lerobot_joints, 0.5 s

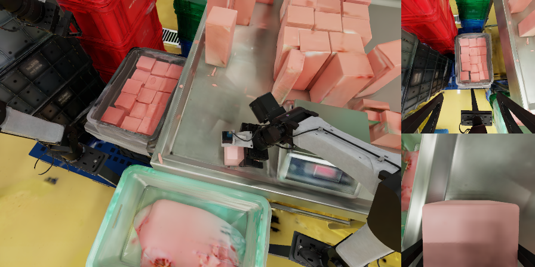R joints 51 107 76 -46 -19 -58, 205 -101 35, -12 38 -92, 94 34 1, 94. L joints 14 76 98 -84 6 11, 270 490 278, 48 2 -88, 2 -100 -1, 94. Camera -81 -73 705, 40 16 -90, 37 -93 0
{"right_j1.pos": 50.8, "right_j2.pos": 107.3, "right_j3.pos": 75.9, "right_j4.pos": -45.5, "right_j5.pos": -19.3, "right_j6.pos": -57.6, "right_grip.pos": 99, "left_j1.pos": 13.8, "left_j2.pos": 75.6, "left_j3.pos": 97.9, "left_j4.pos": -83.9, "left_j5.pos": 5.5, "left_j6.pos": 11.0, "left_grip.pos": 100}

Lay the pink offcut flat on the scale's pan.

{"right_j1.pos": 50.2, "right_j2.pos": 108.8, "right_j3.pos": 78.5, "right_j4.pos": -47.3, "right_j5.pos": -20.8, "right_j6.pos": -57.9, "right_grip.pos": 100, "left_j1.pos": 13.8, "left_j2.pos": 75.6, "left_j3.pos": 97.9, "left_j4.pos": -83.9, "left_j5.pos": 5.5, "left_j6.pos": 11.0, "left_grip.pos": 100}
